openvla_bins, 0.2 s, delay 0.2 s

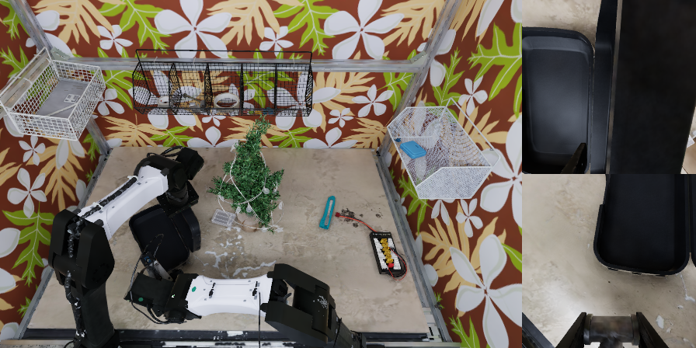R -258 305 787, -39 14 91, 77 -49 41, 45. L -249 105 896, -17 44 88, 81 -45 38, 45. Camera 877, 0 -64 -77

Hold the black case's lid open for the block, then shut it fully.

120 113 141 128 128 128 108 130 127 130 128 129 127 115
